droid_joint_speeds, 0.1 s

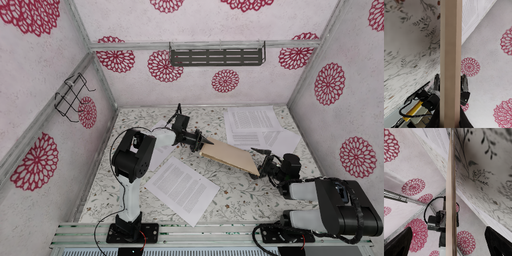R joints -3 76 8 46 -43 114, 290 -201 92, 70 66 -27, -58 31 -76, 94. L joints -25 115 72 -4 59 -84, 354 -23 113, -5 -92 -39, 58 -34 74, 15. Camera -167 57 832, 66 1 -75, 0 -100 -2

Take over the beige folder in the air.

[0.00, 0.05, -0.01, 0.00, 0.00, 0.01, 0.00, -0.01, 0.01, 0.00, 0.02, 0.00, -0.01, 1.00]
